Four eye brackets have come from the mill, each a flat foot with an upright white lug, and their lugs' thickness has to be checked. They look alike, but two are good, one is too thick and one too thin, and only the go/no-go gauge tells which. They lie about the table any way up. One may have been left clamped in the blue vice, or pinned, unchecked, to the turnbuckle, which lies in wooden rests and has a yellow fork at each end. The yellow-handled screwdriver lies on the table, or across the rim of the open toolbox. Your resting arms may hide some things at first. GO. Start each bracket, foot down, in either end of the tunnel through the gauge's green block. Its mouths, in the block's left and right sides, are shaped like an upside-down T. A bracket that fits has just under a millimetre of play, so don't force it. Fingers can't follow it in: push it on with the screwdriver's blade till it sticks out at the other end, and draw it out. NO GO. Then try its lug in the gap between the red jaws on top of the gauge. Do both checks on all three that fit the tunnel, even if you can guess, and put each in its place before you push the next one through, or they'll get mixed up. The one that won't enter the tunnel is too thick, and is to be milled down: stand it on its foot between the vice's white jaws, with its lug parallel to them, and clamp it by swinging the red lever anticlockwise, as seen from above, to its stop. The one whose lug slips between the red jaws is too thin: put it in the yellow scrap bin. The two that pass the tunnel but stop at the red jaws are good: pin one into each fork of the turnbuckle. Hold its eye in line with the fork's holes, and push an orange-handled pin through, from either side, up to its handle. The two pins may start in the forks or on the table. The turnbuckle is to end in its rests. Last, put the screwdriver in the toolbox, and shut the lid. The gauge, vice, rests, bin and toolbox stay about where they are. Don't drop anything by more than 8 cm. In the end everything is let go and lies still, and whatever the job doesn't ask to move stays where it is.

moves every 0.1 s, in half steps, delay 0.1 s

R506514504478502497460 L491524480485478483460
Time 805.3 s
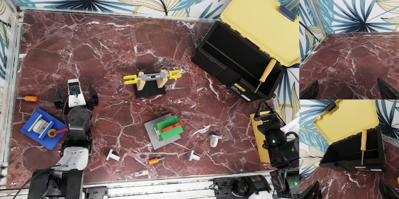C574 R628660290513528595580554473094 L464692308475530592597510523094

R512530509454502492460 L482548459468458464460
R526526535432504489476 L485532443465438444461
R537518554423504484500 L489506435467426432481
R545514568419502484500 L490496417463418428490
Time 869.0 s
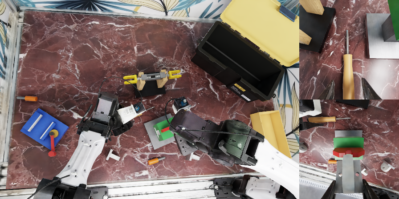C574 R551663263493598517592500540040 L516707284558576528543501410043

R504522490498504502490
R502518492
R504508492
R504504492
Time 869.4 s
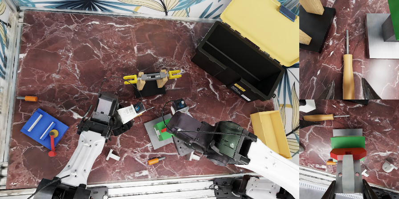C574 R552667263494599516592499538040 L516707284558576528543501410043

R504504494
R504504494
R504504494
R504504494
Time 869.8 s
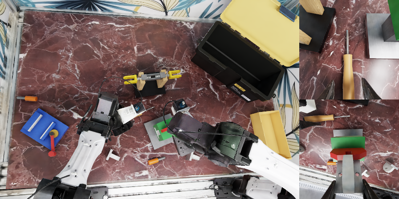C574 R552667263493598517593500538040 L516707284558576528543501410043

R502504494
R502502494
R500502496
R500502496
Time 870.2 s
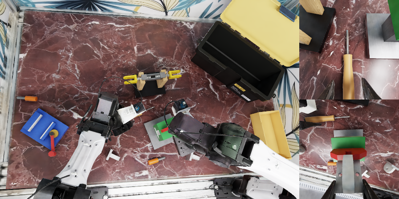C574 R552667263492598517593501538040 L516707284558576528543501410043

R500502496
R500502496
R500502496
R502502496
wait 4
R502504496
R502508496
R502508498502500500490
R500508500
R498508504
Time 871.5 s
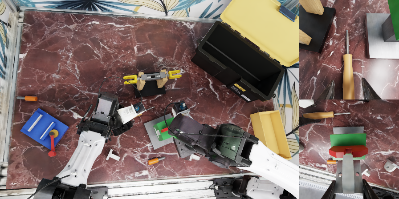C574 R552669261493599515593501538040 L516707284558576528543501410043

R496510506
R496514506
R494518506
R494518508
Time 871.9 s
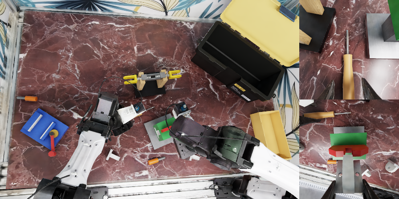C574 R553669261491598516593502538040 L516707284558576528543501410043

R496516508
R496516508
R496516506
R496516508
R496516506
R496516506
R496516506
R496508506
R498500504500500498490
R498492502
R498484500
R496484508
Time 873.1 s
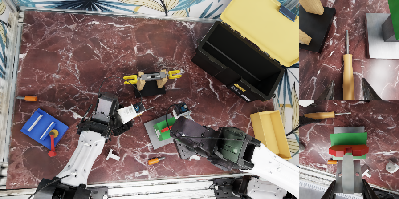C574 R553669260491598516593502538040 L516707284558576528543501410043

R489486517500498498490
R487488519
R491492518
R495490516
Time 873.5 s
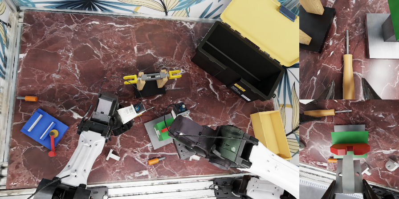C574 R552669260493599513592502538040 L516707284558576528543501410043

R495488516
R495488516506500502490
R493488518506500502490
R495490516
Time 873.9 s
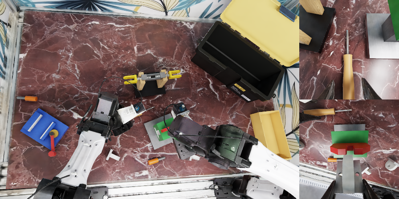C574 R552668260493599513592502539040 L516707284558576528543501410043

R497494514
R500500508
R502500506
R502500504
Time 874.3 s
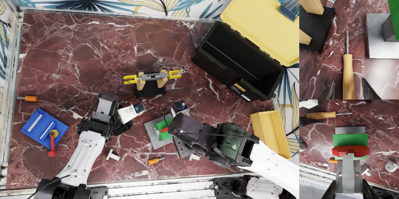C574 R551667261492599514592502539040 L516707284558576528543501410043

hold
hold
hold
hold
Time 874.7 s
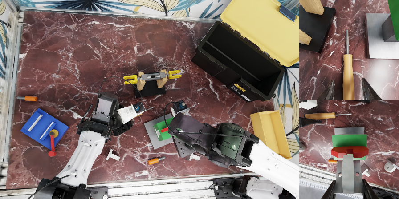C574 R552667262492599515592501539040 L516707284558576528543501410043

R500500502
R502500504502502500490
R502500504
R502500504
R502500504
R502500504
R502500504
R502500504
R502500504
R502500504
R504500502
R504500502
R504500502
R504500502
R504500502
R504500502
R504500502
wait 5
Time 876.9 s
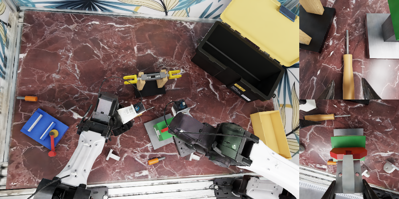C574 R552667262493598516592501538040 L516707284558577528543501410043

R500502498
R500506498
R500510498500500502490
R500516498
R498520498
R498526498
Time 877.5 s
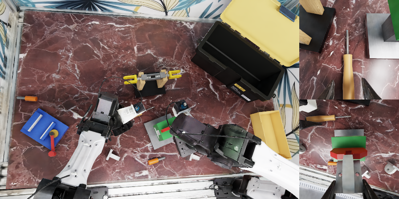C574 R552668262490598517592502538040 L516707284558577528543501410043

R498524498
R500500500500500500490
hold
hold
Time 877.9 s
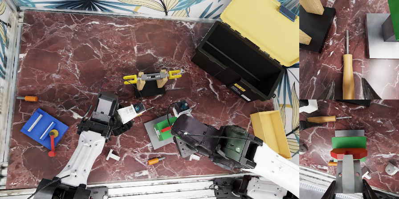C574 R552668262489598518592503538040 L516707284558577528543501410043

hold
R508482500500498498490 L493486472488500507500
R514464501498496496490 L487474443475502517500
R535444514500478498490 L488444411475502527500
R553434523500458502490 L489420391480504533500
R563442517502428508490 L494418372484500535500
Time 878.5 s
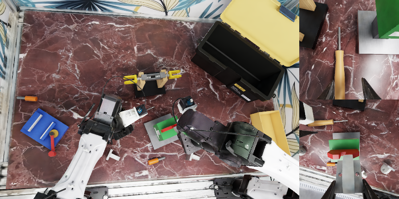C574 R556663266490598520592501539040 L517701277553582521541497409043

R562438505501404518490 L493426365484496535500
R548448496503386526490 L506440368486494533500
R534466492505376526490 L518448379493492530500
R520488495507370526490 L537490392493496524500
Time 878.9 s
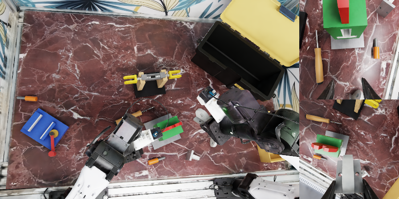C574 R571654273481596520575501566040 L522687256543589516534501406043

R506494500509364528490 L549528404493498522500
R500504508513364531490 L545564444495496516500
R495512512514364533490 L539584478497494512500
R493538526511374529490 L520588503500490510500
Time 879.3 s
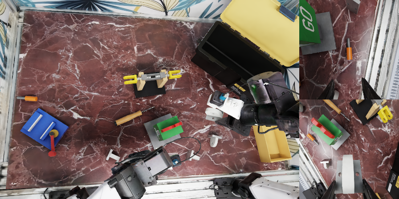C574 R581655278468594511532500595040 L532690239535593509525500403043

R490558538507384526490 L514578507500492508500
R479580563501418526490 L510546506502494502500
R468590583499448526490 L508524506
R453590600497470526490 L506506508504496496500
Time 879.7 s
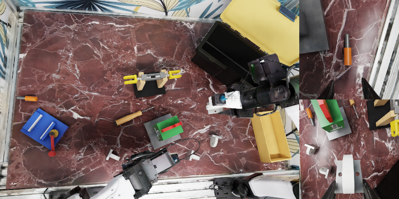C574 R586667289465593497490500600040 L533701239529595508528499404043

R445584609497480524490 L502506506
R436562619499484524490 L498508504
R432544621501488526490 L496508502
R435522599499490524490 L496506502
